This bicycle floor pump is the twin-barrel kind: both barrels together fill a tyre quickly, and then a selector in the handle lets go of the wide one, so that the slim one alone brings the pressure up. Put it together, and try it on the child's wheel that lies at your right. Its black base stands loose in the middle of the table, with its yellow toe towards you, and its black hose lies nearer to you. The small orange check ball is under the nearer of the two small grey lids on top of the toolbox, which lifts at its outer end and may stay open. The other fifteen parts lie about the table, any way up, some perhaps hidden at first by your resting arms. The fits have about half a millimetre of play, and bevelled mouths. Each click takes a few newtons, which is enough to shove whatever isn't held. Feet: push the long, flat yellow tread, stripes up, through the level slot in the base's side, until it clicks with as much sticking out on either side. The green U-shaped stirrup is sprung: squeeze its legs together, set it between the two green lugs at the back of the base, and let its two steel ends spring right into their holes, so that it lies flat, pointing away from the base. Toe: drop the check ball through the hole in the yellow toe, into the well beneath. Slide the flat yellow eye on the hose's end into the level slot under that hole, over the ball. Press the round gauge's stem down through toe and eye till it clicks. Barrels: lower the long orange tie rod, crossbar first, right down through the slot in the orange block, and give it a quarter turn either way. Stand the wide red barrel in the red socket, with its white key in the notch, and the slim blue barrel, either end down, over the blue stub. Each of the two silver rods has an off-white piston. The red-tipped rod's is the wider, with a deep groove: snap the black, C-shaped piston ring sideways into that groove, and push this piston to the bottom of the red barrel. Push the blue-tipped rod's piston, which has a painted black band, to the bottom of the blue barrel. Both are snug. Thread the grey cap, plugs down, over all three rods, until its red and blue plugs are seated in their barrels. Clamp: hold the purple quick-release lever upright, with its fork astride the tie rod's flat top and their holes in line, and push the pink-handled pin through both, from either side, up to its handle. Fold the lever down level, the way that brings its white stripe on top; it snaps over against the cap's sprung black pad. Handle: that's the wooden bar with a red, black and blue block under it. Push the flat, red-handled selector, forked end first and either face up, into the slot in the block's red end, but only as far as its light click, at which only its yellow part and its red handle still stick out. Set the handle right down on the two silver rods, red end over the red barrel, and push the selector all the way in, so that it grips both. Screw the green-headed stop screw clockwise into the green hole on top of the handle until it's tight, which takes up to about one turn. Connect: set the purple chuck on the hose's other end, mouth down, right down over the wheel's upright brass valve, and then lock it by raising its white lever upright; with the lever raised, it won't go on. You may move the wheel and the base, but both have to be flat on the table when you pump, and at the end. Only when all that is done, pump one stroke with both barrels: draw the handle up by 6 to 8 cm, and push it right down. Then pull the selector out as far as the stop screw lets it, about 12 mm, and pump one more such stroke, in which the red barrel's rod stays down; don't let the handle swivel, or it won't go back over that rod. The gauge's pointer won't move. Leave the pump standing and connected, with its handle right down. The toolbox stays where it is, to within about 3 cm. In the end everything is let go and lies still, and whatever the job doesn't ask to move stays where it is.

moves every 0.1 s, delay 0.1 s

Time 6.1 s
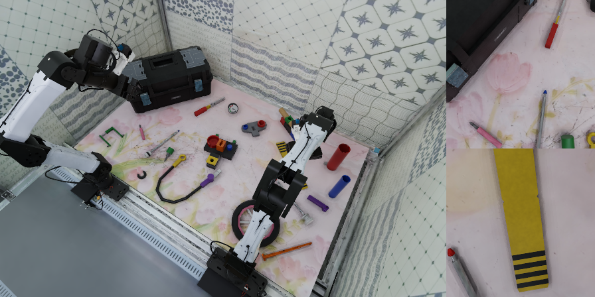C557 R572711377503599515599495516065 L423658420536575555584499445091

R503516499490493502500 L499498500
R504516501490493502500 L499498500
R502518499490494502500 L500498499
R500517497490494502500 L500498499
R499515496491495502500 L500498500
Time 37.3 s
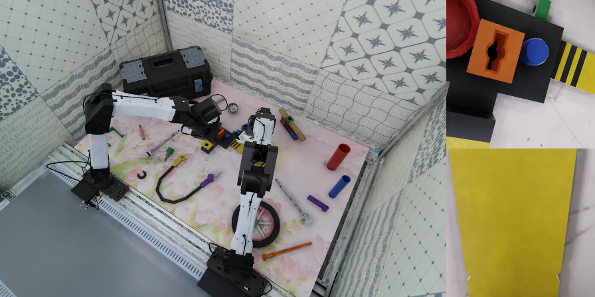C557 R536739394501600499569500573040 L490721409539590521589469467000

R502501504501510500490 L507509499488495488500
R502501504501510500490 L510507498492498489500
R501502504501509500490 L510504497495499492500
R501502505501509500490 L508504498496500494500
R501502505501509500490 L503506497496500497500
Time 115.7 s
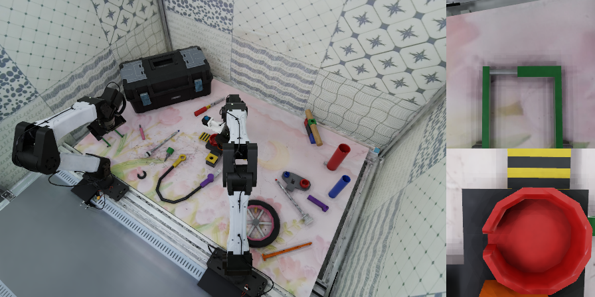C557 R500729406476596513550500586035 L377721420464587533568500573087

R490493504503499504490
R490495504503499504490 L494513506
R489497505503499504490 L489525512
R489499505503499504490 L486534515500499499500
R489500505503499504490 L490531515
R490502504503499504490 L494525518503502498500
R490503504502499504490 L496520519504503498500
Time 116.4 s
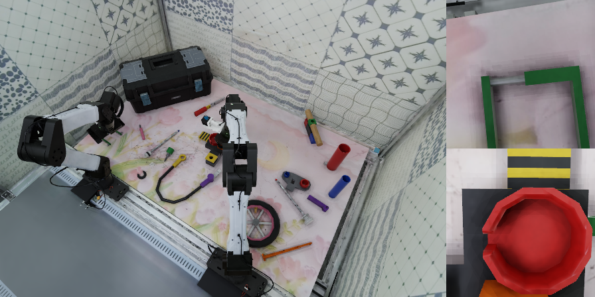C557 R500729407476596515550499587035 L372731422462587531566502575087

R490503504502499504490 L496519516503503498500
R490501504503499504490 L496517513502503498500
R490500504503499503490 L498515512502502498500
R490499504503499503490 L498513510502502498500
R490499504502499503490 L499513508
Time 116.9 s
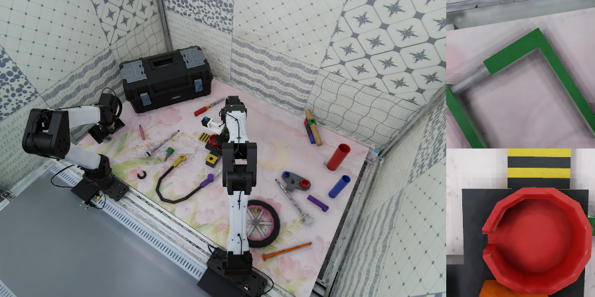C557 R499731407476596515550499587035 L370736426463587533567501574087

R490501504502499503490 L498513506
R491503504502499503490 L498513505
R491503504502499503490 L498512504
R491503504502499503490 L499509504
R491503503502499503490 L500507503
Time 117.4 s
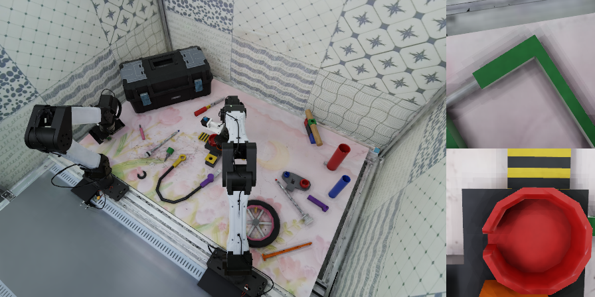C557 R499731408476596515550499587035 L369738428463586534567499574087

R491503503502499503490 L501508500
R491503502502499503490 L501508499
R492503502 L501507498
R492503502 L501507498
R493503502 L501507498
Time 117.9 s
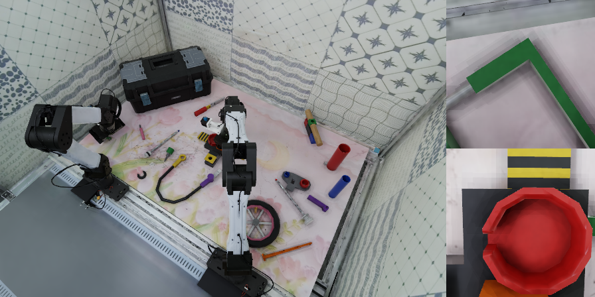C557 R498731408475595516550499587035 L369738428463586535567499574087

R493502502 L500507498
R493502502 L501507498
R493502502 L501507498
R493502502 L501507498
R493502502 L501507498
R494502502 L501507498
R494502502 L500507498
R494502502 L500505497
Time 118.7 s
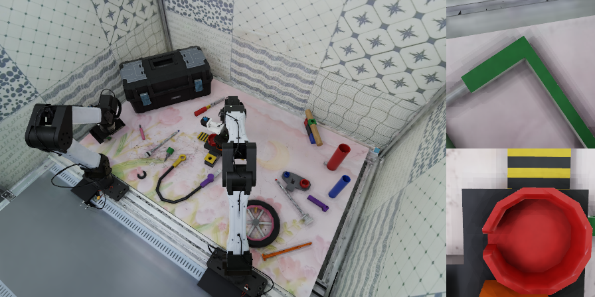C557 R498731408474595516549499587035 L370739429464586535568498574087

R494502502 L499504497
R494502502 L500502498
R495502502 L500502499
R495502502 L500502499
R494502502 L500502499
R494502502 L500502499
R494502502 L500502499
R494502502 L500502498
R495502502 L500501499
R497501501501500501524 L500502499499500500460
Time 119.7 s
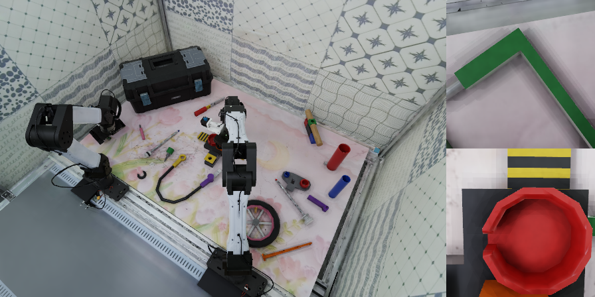C557 R498731408474595516549499587035 L369740428464587534568499573087

R500500501501500500524 L500501499499500500460
R503499501501501500521 L501501499500500499460
R504497499 L502501499500500499460
R505497498 L502501499499500499460
R505498497 L502501499499500499480
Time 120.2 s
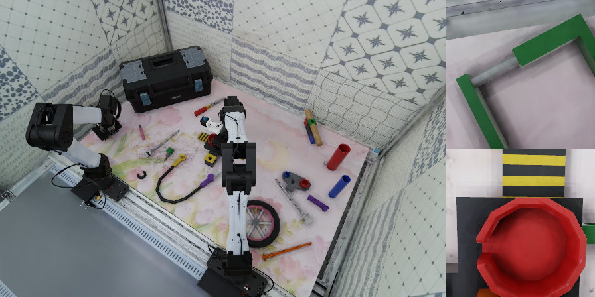C557 R498732409474595518549497587057 L369740428463586534568499574006

R505498496 L502501498499500499495
R505498496 L502501498499500499495
R505498496 L502501498499500499495
R505498496 L502501498
R504498496 L502501498
R504498496 L502501498
R503498496 L502501498
R503498496 L502501498
R503498496 L502501498
R503498496 L501501498
R503498496 L501501498
R503498496 L501501498
R502498497 L501501498
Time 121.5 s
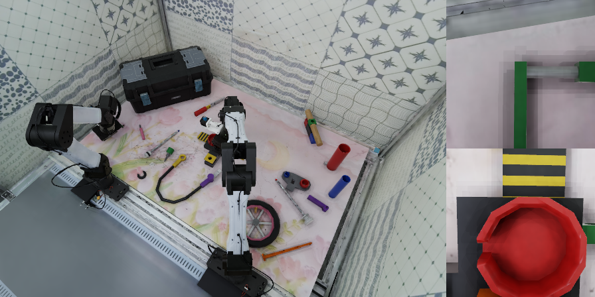C557 R498732409474595517549498587057 L369740428463587534568499574005

R501497499 L501501498
R501497499 L501501498
R501497500 L501501498
R501497500
R501497500
R501497500
R501497500
R501497500
R501497500
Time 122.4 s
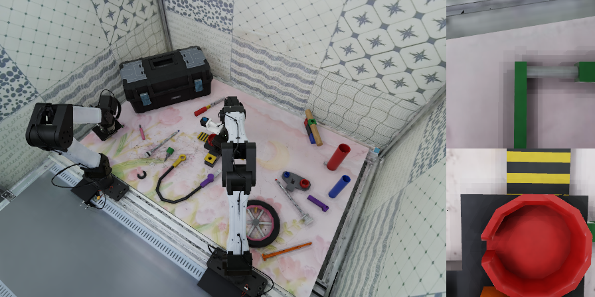C557 R498732408474595517549498587057 L369740428463587534567499574005

R501497500
R501497500 L500500499500500500522
R501497500 L500500500500501500521
R501497501 L500501499500500500517
R501497500 L498501498
R501497501 L497501498
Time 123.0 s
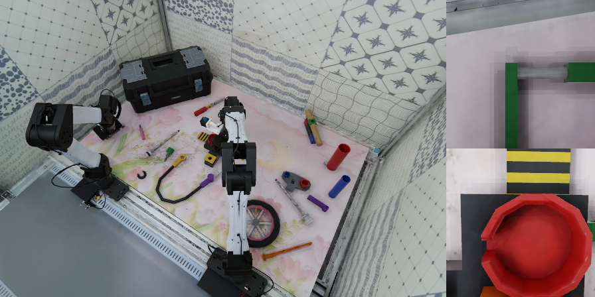C557 R498732408474595516549499587057 L370740429465587535568498574025

R501497501 L497501497
R501497501 L498490498
R501497501 L498478498
R501497501 L500472506500500501540
R500497501 L502466521504500502540
R500497501 L503471528505500502540
R500497501 L502480525505499503524
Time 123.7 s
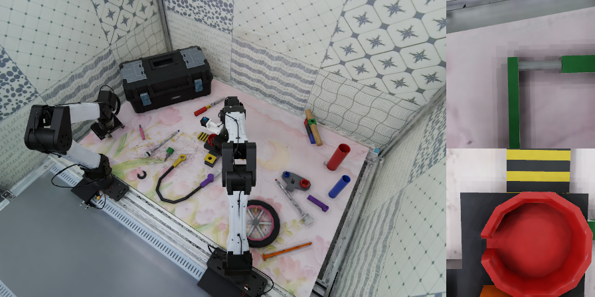C557 R498732408474595516549499587057 L371733430467589531569500573073

R500497501 L499488519504499503514
R500497501 L498489517505498503500
R500497501 L498487520506498503500
R500497501 L498485523508499503500
R500497501 L498485523508499503500
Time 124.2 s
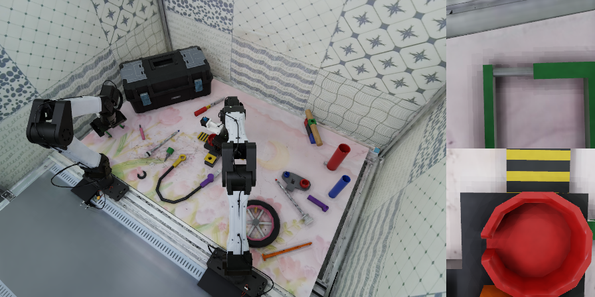C557 R498732408474595516550499587057 L373733432467590528569502573087

R501497501 L497486520508499503500
R501498501 L497487518507499503500
L496488516507499503500
L496488515507499503500
L496488515508499503500
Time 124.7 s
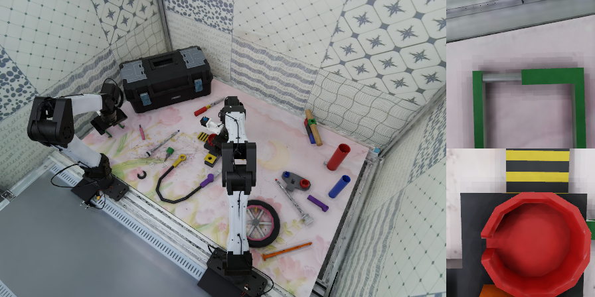C557 R498732408474595517550498587057 L373732433467590528569502573087

L496488515508499503500
L496488516508499503500
L496488516508499503500
L496488516508499503500
L496488516508499503500
L496488516508499503500
L496489515507499503500
L496490512506499503500
L497494508504499503500
L497496504503499502500
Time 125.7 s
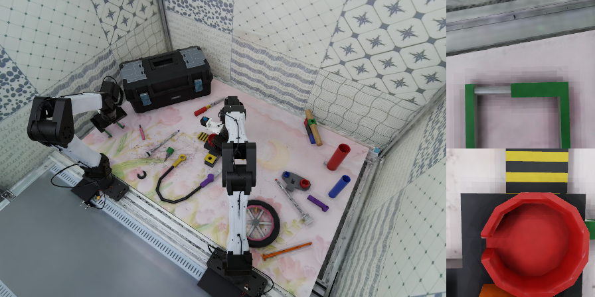C557 R498731408474595517550498587057 L373730436466588532568500573087

L497497504503499502500
L497497503
L497497503
L498498502
L498498502
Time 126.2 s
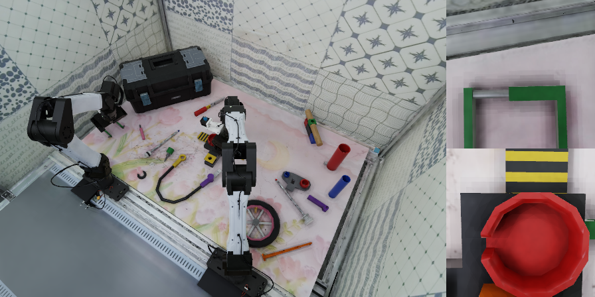C557 R498731408474595517550498587057 L373730437465588533568500573087

L498498502
L498498502
L498498501
L498498501
L498499501
L494507503
L490514504500498500500
L489520504
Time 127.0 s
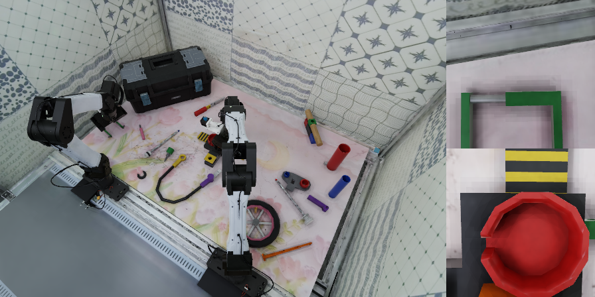C557 R498731408474595517550498587057 L372730439464587535567498574087

L489522501
L493516500
L495513502
L496512502
L496515500
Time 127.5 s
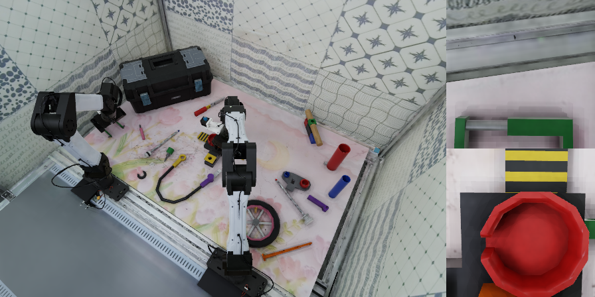C557 R498731408474595517550498587057 L369735440463586534566498575087

L496515499
L497513498
L498512498
L498513498
L498512497497502499500
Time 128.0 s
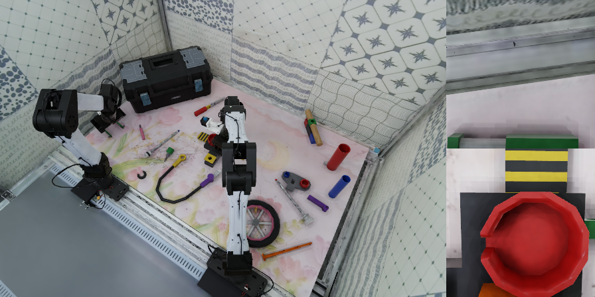C557 R498731408474595517550498587057 L368737441462586534566499576087

L499511496497501499500
L500508496498502499500
L500507496
L500507495498501499500
L500507494497501499500
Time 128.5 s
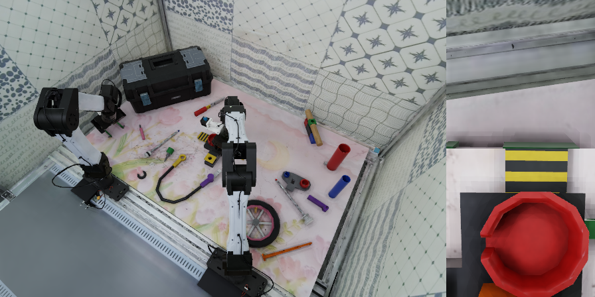C557 R498731408474595517550498587057 L367738442462586535566499575087

L500507494497501499500
L500507494497501499500
L500507494497501499500
L500507494497501499500
L500507494497501499500
L500507494497501499500
L500505496
L500503498
L501501499
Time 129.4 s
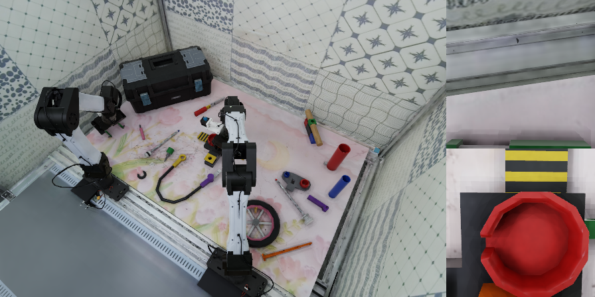C557 R498731408474595517550498587057 L367740441463587533566500575087

hold
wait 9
L500501499500501499460
L500501499500501499460
L500501498500500500460
L501501498500500500460
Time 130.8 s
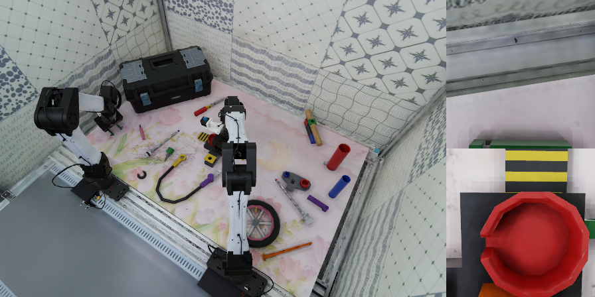C557 R498731408474595517550498587057 L367740441463587533567500575046

L500501498500500500460
L500501498500500500460
L501501498500500500460
L501501498
L501501498
L501501498
L501501498
L500501498
L500501498
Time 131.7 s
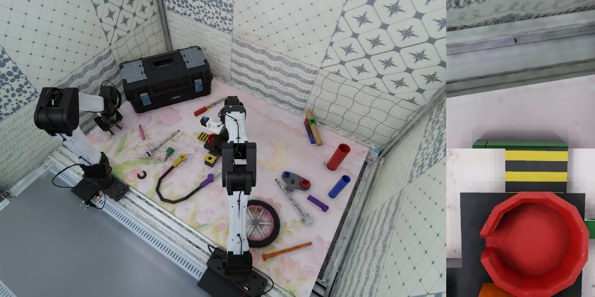C557 R498731408474595517550498587057 L367740441463587533567500574045

L500501498
L500501498
R503486498 L502483498
R505473495499500500500 L504464497499501499490
R512463494500501504500 L503456498
R518456495501503509500 L502453504
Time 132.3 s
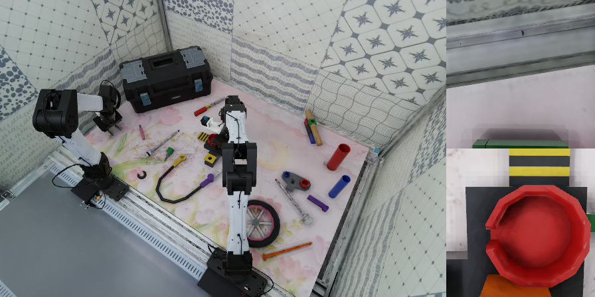C557 R499727408474595516550500586057 L368734440465588532567500574045

R520465495502504514500 L505456502
R517477495501503517500 L509457498498502501490
R509488495501502518500 L511453498499503501490
R504493496501501519500 L516451499501503501490
R502493498502501520500 L520452497501504501490
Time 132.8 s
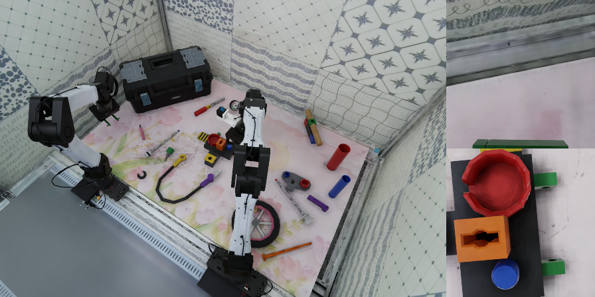C557 R511718407462590521558505581057 L372719441467588534571500571045

R502494498502501520500 L523454496501505501490
R503495498502501520500 L528461496501506501490
R506498498502501520500 L532468495501506501490
R506501498502501520500 L536474495502507502490
R500505498500500516500 L522479497502503502490
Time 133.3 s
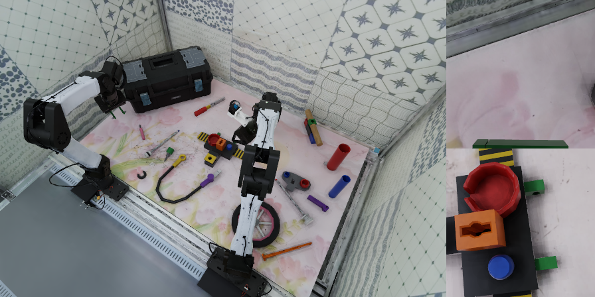C557 R517714407447580528560513579057 L387708440474589537581499559045

R499509498500500517500 L522482499503503503490
R501513499499501518500 L526485501504504503490
R504517499499501520500 L536486502504507502490
R501519499498500517500 L526488504504505502490
R504522499499501517500 L525488505504504502490
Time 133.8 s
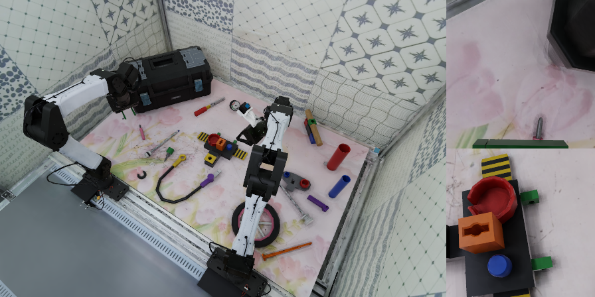C557 R521714407436570532561520577057 L401706438479589539588500547045

R504521499499501518500 L529488505505505502490
R506522500500502520500 L538488505505507502490
R501521501500501517500 L528488505505505501490
R504522501500502517500 L527488506505504501490
R505521501500502518500 L531488506505505501490
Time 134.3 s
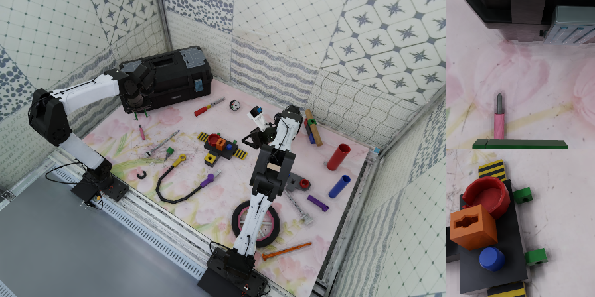C557 R526717406428560535560529574057 L413706437483589542593500537045

R508523501501502520500 L540488506505508501490
R505522501500501517500 L530489506505505501490
R506519501501502517500 L529489506505505500490
R506514502502502518500 L532488507505506500490
R509513502502503520500 L541488507506508500490
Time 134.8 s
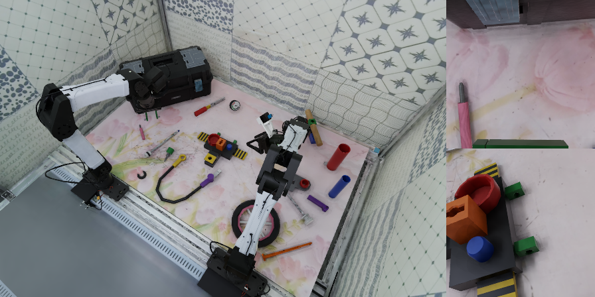C557 R531722406421548539558537572057 L426706436488589543597501525045

R505513502501502517500 L532489506505506500490
R501512499500501513500 L532489506505506500490
R496507499499500510500 L535488507506507500490
R495505500500500508500 L544488507506509499490
R494507501499500507500 L534490506505507500490
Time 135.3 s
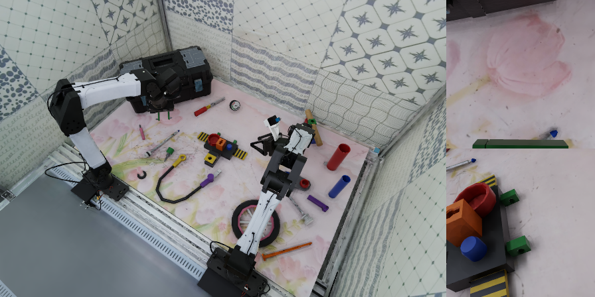C557 R534724406418540542556541572057 L442706435494589545599500512045

R494509500499500507500 L534490507505508500490
R494509500498500506500 L537489508505509499490
R495509500498500506500 L546488506505511499490
R494510500498500506500 L537490505505509499490
R494510500498500506500 L537491505504509499490
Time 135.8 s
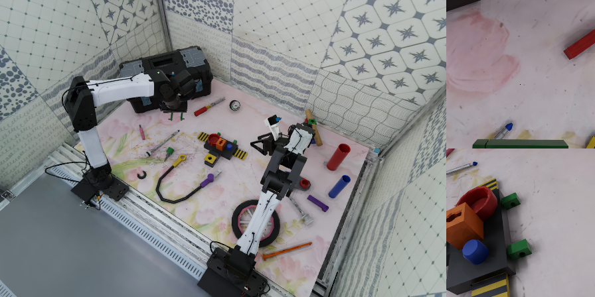C557 R534723406418539542556541572057 L456706435500589546600500499045

R495510500498500506500 L539491504504510499490
R495510500498500506500 L548490504504512499490
R495510500498500506500 L537492502503509499490
R495510500498500506500 L537492501503509499490
R494510500498500506500 L539492502502510499490
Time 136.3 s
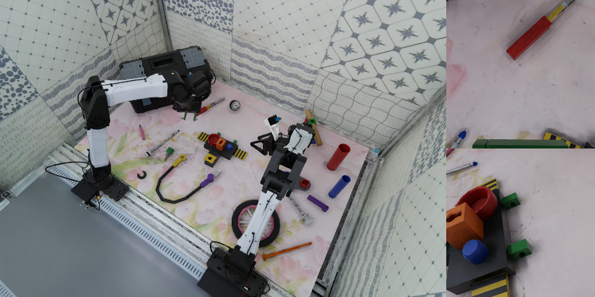C557 R534723407418539542556541572057 L469706435506588547599500487045

R495510500498500505500 L548491502502512499490
R496508499498500504500 L537494500502510499490
R496505499499499503500 L534497498502510500490
R496505500499499503500 L536498498502511500490
R496506499 L547497500502513499490
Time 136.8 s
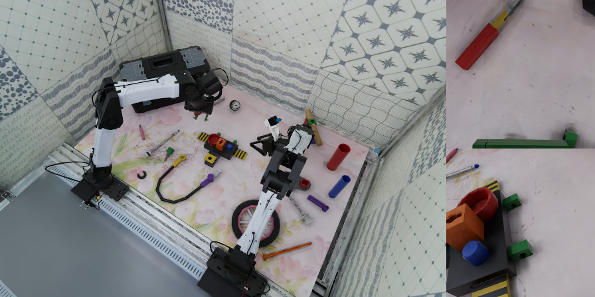C557 R533725406417537542555543571057 L484705435513588547597499474045

R497505500 L537498499502510500490
R497503500 L534504498501510500490
R497503500 L534509498501510501490
R497503500 L542512499501512500490
R497503500 L533509498501509500490
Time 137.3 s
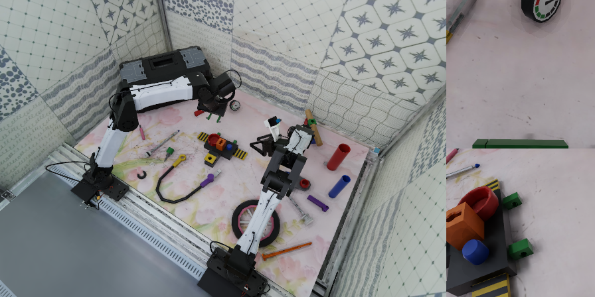C557 R533725406417536541555544571057 L499708435520587545592499462045

R497503500 L526518497501508500490
R497502500 L522523498502507499490
R498500500 L526530500502506498490
L522526501502505498490
L520530500502504498490
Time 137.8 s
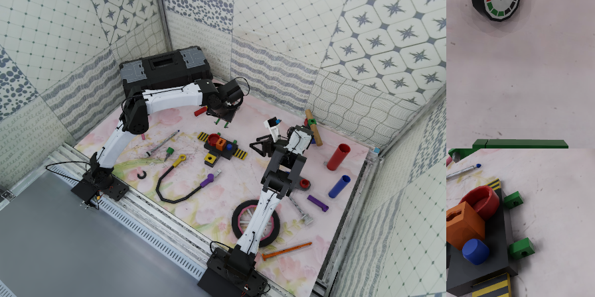C557 R533726406416536541554545571057 L506719434521588542589501454045

L518526500502503497490
L518524501503503496490
L519523502503503496490
L517520501502502497490
L515513501502502497490
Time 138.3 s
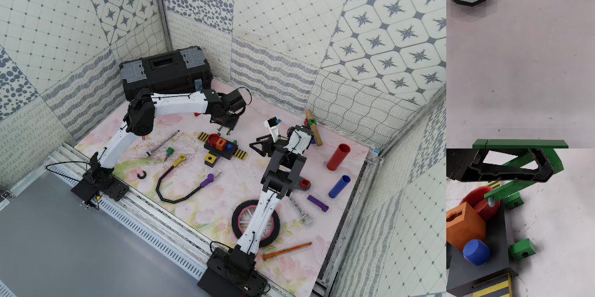C557 R532726406416535541554545571057 L508729434522588541587501451045

L513510501502501497490
L511508501502501497490
L510509501502501497490
L508512500
L508513500
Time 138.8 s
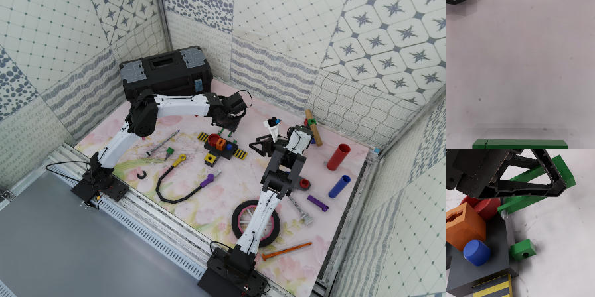C557 R532726406416535541554545572057 L509732434524588541587500450045

L509512501
L509509501
L508507501
L507504501
L507503501
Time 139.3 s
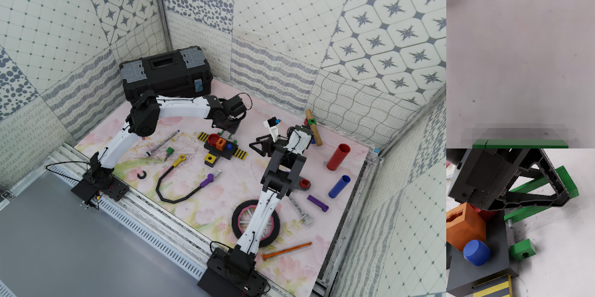C557 R532726406416535541554545572057 L510735434524588541587500450045

L507503501
L507503500
L507503500
L506503500
L506503500
L506503500
L507502501
L507502501
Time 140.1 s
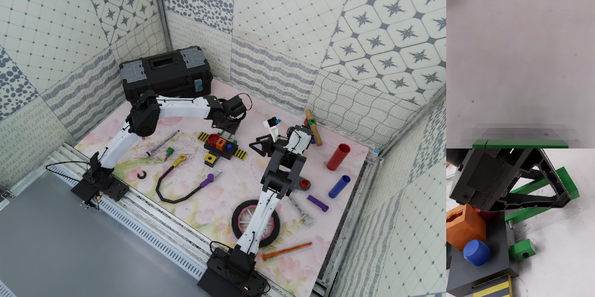C557 R532726406416535541554545572057 L510735434524588541587499450045

L506502501
L506501500
L506500500
L506500501
L505500501
L505500501
L505500501
L505500501
L505500501
L505500501
L504499501
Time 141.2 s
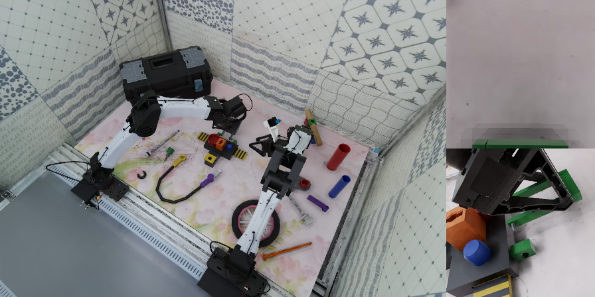C557 R532726406416535541554545572057 L511736434525588541586499450046

L503497501
L503495502
L503495503
L503495503
L503497501
L503500500501499499490
L502503500
L501505500
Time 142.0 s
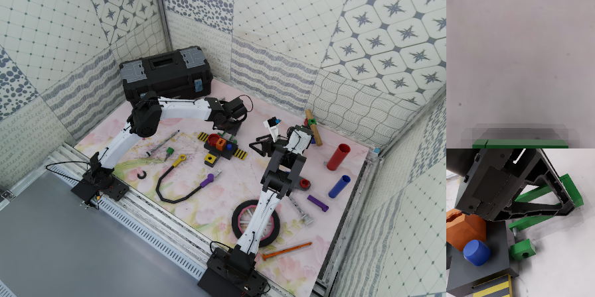C557 R532726406416535541554545572057 L511737433526587541586499449046

L500507501
L499510502
L499512501
L498512501
L498511501
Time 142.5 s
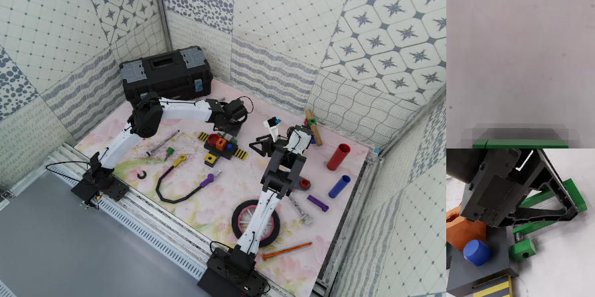C557 R532726406416535541554545572057 L512738433526587542586498449045

L498511501
L497511501
L497511501
L497511501
L497511501
L497511501
L497511501
L497511501
L497511500
L496511500
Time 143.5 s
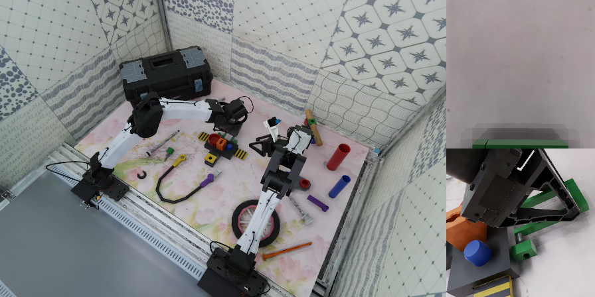C557 R532726406416535541554545572057 L512738434527586542586498449045

L496508501
L496505502
L495502503501499502490
L495500504501499502490
L495500504501498502490
L495500504501498502490
L495502504501498502490
L495504504501499502490
L495505504501499502490
L495507504
L495509504501498502490
L495511504501498502490
L495511504501498502490
L495511503501498502490
L495511503
L495511503
L495511503
L495511502
L495511502
L495511502
L495508502
L496504501
L496501501
L496498501501499502490
L496498501
L497498501
L496498501
L496498501
L496498501
L496498501
L496498501
L497498500
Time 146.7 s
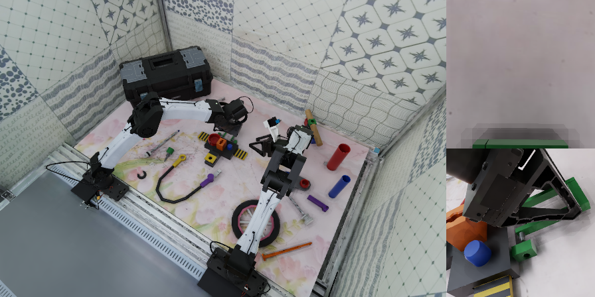C557 R532726406416535541554545572057 L512738434526586543586499449045

L498498500
L499498500
L500497501
L501497501
L501497501
L501497501
L501496501
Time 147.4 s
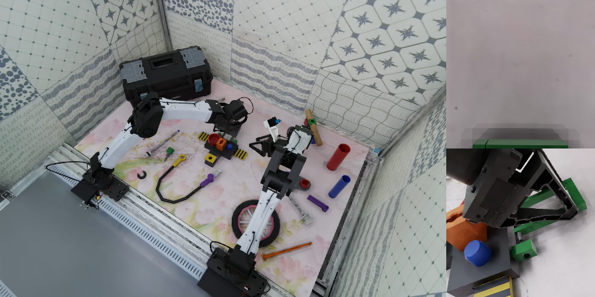C557 R532726406416535541554545572057 L511738434525587543586501450045

L501496501
L502496501
L502496501
L502496501
L502496501
L502496501
L502496501
L502496501
L502496501
L501496501
L501498501
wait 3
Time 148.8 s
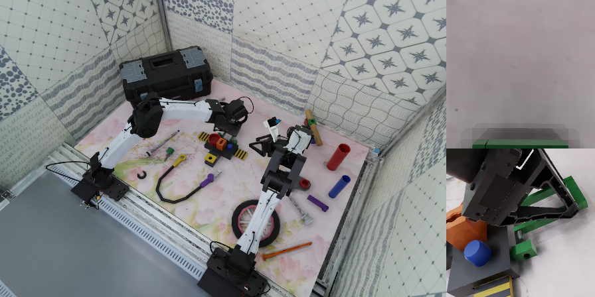C557 R532726406416535541554545572057 L512738434525586544586500450045

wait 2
L500502500
L500504500
L500506500
L500508500
L500510500
L500511500
L500509500
L499508500
